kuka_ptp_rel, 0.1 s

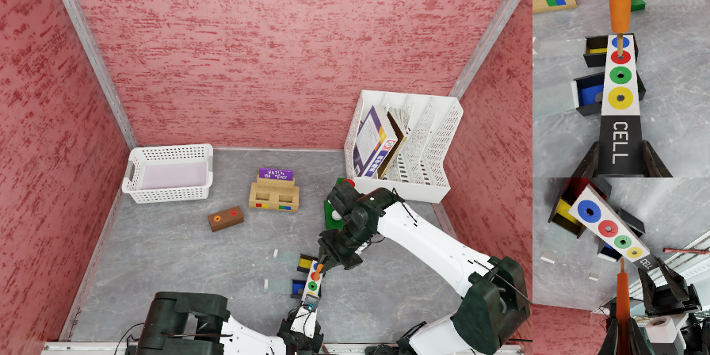R joints 33 88 73 -73 -31 93, 184 -86 159, -23 44 -87, -87 -49 -2, 12. L joints -96 106 51 -16 -52 -66, 100 -50 43, 77 -28 -57, -35 -94 -1, 38. Camera -128 71 884, 64 -2 -77, 0 -100 2

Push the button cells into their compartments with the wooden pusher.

R: PTP_REL {A1 -2.22, A2 1.16, A3 1.14, A4 -0.03, A5 -0.07, A6 -0.50}
R: GRIP(0.0)
L: PTP_REL {A1 1.60, A2 3.19, A3 5.01, A4 -3.40, A5 -0.46, A6 -2.11}
L: GRIP(0.0)
